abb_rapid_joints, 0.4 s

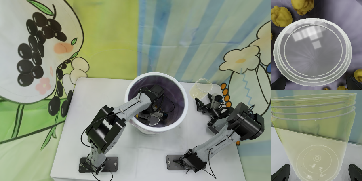R joints -48 128 36 73 -66 -14, 362 -403 30, 94 32 -13, 31 -95 -5, 92. L joints -44 112 81 -58 4 66, 252 -34 38, -4 -5 -100, -94 34 2, 92. Camera 13 38 820, 46 -2 -89, -2 -100 0
T_ROB_R: MoveAbsJ [-47.9,128.1,36.3,73.4,-65.7,-13.9], vmax, fine, tool0;
T_ROB_R: g_MoveTo 91.8;
T_ROB_L: MoveAbsJ [-44.0,112.4,81.1,-58.0,3.8,65.7], vmax, fine, tool0;
T_ROB_L: g_MoveTo 92.2;

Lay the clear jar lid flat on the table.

T_ROB_R: MoveAbsJ [-52.1,103.9,36.2,35.1,-70.2,-29.7], vmax, fine, tool0;
T_ROB_R: g_MoveTo 92.2;
T_ROB_L: MoveAbsJ [-44.3,113.2,79.9,-55.7,3.8,65.5], vmax, fine, tool0;
